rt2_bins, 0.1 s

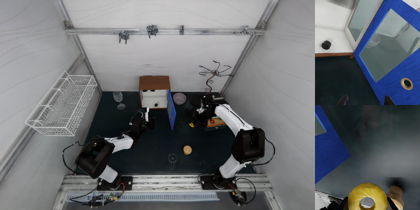R 317 -177 147, 5 47 -88, -36 -82 -45, 43. L 367 74 154, 78 -57 -25, -42 -78 46, 42. Camera -130 65 883, 64 -1 -77, -1 -100 1

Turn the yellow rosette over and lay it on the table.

0 130 128 109 102 115 147 166 145 133 121 145 128 127 143
